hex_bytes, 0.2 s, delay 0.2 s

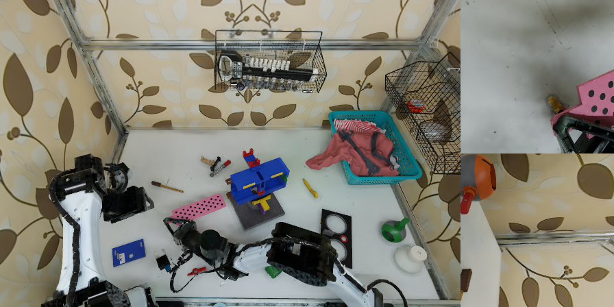R -204 768 355, -82 -1 57, 4 -100 3, 4. L -265 683 358, 31 90 30, 92 -37 15, 64. Camera 893, -1 78 63, 100 2 0

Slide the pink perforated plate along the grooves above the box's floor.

800800800800800800FFF81D8D98DD71A6D855653B
